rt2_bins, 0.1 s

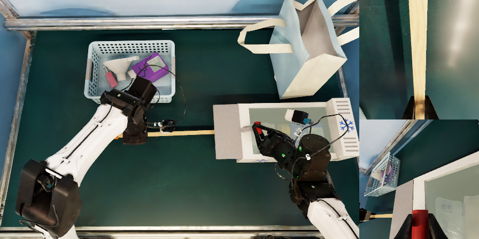R 345 -228 114, 77 44 -47, 1 -74 -67, 20. L 345 136 55, -4 1 -100, -100 -4 4, 12. Camera 150 -1 853, 29 1 -96, 0 -100 -1

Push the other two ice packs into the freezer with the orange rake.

0 128 128 128 128 128 128 255 127 139 127 128 128 127 255
